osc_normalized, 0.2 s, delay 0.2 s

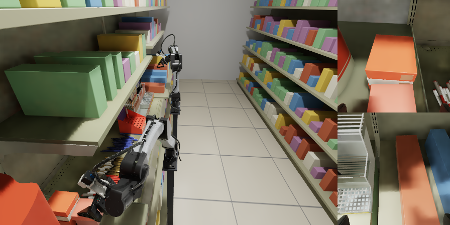R 182 -594 311, 83 -5 -56, -3 -100 3, 93. L 252 770 237, 92 1 -38, 3 -100 4, 93. Camera -51 1125 804, 7 -86 -51, -100 -8 0

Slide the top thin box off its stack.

[0.000, 0.000, 0.000, 0.000, 0.000, 0.000, -1.00, 0.027, 0.013, 0.002, 0.004, 0.000, -0.012, -1.00]
